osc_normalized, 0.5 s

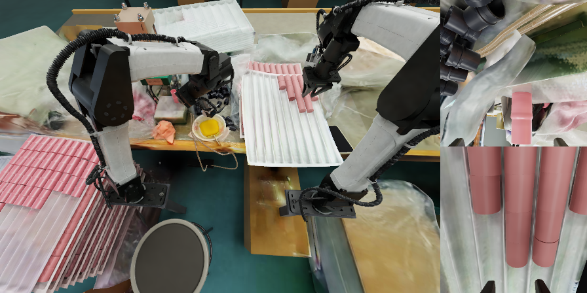R 362 -287 131, 2 1 -100, 4 -100 -1, 30. L 364 169 108, 40 56 -73, -82 57 -2, 66. Camera -86 1 555, 46 5 -89, 5 -100 -3

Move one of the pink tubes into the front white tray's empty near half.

[0.000, 0.000, 0.000, -0.002, -0.004, 0.002, 0.39, 0.001, -0.002, -0.002, -0.001, -0.010, 0.004, -0.40]
